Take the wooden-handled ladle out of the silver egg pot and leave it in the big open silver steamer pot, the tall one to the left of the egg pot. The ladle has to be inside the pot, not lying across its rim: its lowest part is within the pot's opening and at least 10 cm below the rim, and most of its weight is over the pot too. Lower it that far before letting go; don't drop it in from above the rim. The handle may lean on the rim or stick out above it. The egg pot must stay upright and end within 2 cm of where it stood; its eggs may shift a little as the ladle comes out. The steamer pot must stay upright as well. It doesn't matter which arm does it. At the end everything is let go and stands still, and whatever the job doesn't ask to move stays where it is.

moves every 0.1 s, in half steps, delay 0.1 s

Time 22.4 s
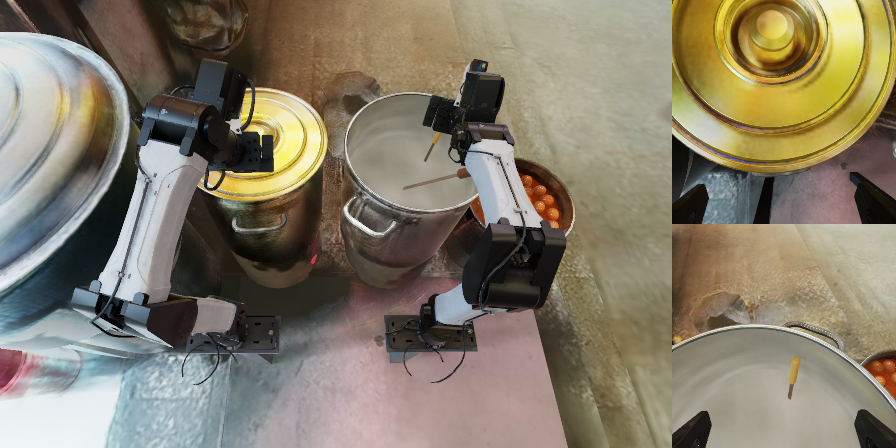C563 R572647401513555582598508479094 L458636354498589546600501503095

done
